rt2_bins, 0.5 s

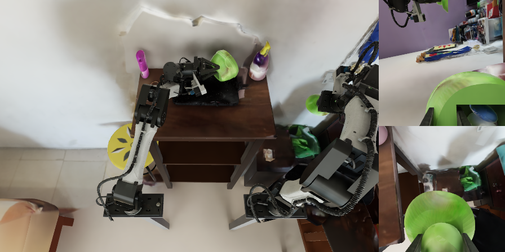R 317 -422 173, 54 -9 -84, -18 -98 0, 39. L 506 -59 139, -10 -98 14, 23 -16 -96, 22. Camera -124 32 844, 46 2 -89, 1 -100 -2

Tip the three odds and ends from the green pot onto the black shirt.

0 128 128 128 128 128 128 255 120 130 124 124 77 139 255
